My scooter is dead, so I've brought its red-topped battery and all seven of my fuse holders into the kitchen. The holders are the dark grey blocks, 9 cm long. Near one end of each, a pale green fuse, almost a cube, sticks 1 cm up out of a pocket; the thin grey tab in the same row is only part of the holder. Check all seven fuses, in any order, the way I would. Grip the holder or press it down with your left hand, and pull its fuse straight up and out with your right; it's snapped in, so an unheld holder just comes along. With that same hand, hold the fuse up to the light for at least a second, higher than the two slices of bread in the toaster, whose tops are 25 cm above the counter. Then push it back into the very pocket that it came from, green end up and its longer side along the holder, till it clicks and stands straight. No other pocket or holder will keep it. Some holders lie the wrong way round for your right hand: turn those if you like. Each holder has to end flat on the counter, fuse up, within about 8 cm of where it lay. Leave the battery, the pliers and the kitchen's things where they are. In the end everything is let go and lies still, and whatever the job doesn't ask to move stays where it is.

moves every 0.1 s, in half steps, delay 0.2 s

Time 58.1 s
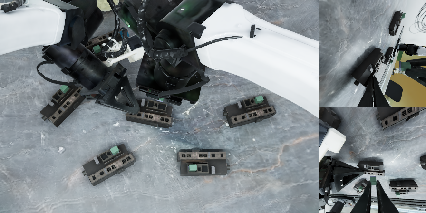C568 R503662318485599503595516475013 L493670314570560461551420469000

R501530494493496501500 L453594484504510541500
R501530494493496501500 L453594484504510541500
R501530492493496501500 L453594484504510541500
R504532491493498501500 L453594484504510541500
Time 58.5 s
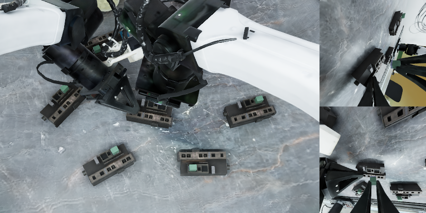C568 R502665317484599502596516475013 L493670314570560461551420469000

R504524491495498502500 L453594484504510541500
R504518491 L453594484504510541500
R503512493 L453594484504510541500
R503510493495498502500 L453594484504510541500
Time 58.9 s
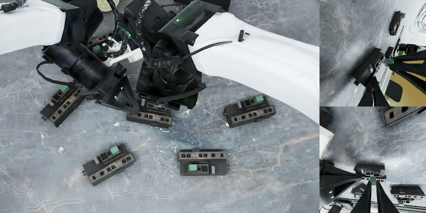C568 R503668317484599502596516476013 L493670314570560461551420469000

R506510492494498499500 L453594484504510541500
R506510492 L453594484504510541500
R503506493 L453594484504510541500
R502504494 L453594484504510541500
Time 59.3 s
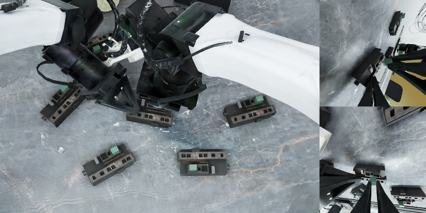C568 R503668317484599501596516476013 L493670314570560461551420469000

R502504496 L453594484504510541500
L453594484504510541500
L453594484504510541500
L453594484504510541500
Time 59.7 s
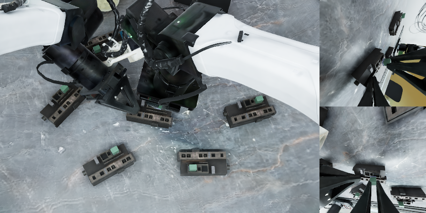C568 R503669317483599500596516476013 L493670314570560461551420469000

L453594484504510541500
L453594484504510541500
R504506500 L453594484504510541500
R506512501 L453594484504510541500
R506512501501500498500 L453594484504510541500
R505508504 L453594484504510541500
R514510502501502492500 L453594484504510541500
R524512500501502487500 L453594484504510541500
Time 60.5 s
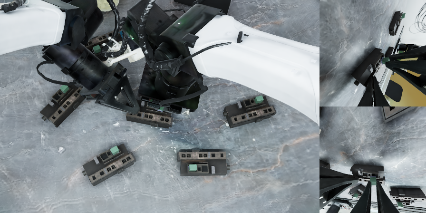C568 R503670316484599499596515476013 L493670314570560461551420469000

R530514500500504485500 L453594484504510541500
R538514499502504481500 L453594484504510541500
R540514504503504482500 L453594484504510541500
R539514510506506481500 L453594484504510541500
R544518508511506470500 L453594484504510541500
R550520506517506461500 L453594484504510541500
R547522503522506455500 L453594484504510541500
